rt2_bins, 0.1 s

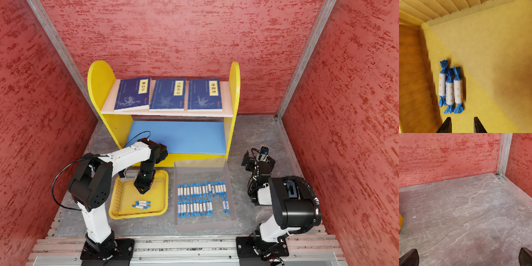R 372 -344 115, 95 -21 -23, -23 -97 -5, 93. L 220 194 72, -32 28 -91, 93 -8 -35, 21. Camera -118 -62 887, 63 0 -77, -1 -100 -1

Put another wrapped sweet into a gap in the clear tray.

0 128 128 128 128 128 128 0 128 128 128 129 129 128 198
